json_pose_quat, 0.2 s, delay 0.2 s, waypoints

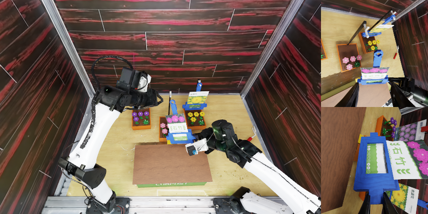R 256 -111 227, 56 52 -64, 62 26 74, 20. L 344 73 386, 46 -60 -66, -23 -80 56, 50. Camera -116 53 914, 63 0 -78, 0 -100 0
{"right": {"position": [0.256, -0.111, 0.227], "rotation": [0.123, 0.456, 0.784, 0.403], "gripper": 0.020}, "left": {"position": [0.344, 0.073, 0.386], "rotation": [0.318, 0.910, -0.037, 0.264], "gripper": 0.050}}

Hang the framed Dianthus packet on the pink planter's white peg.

{"right": {"position": [0.266, -0.106, 0.237], "rotation": [0.148, 0.446, 0.780, 0.414], "gripper": 0.008}, "left": {"position": [0.367, 0.051, 0.380], "rotation": [0.265, 0.920, -0.033, 0.288]}}
